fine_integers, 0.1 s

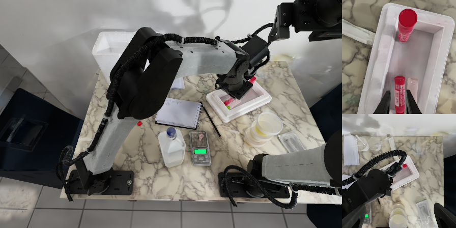R 282 -269 312, 47 1 -88, 2 -100 0, 94. L 317 -216 61, 29 -35 -89, -76 -65 1, 22. Camera -83 6 560, 52 2 -86, 2 -100 -1
28221,-26939,31242,-30384,-314,-7675,9400,31654,-21587,6109,26130,-11979,6134,2171

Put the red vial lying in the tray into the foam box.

28207,-26933,31253,-30383,-314,-7676,9400,31543,-21337,4129,26345,-12087,5758,2118
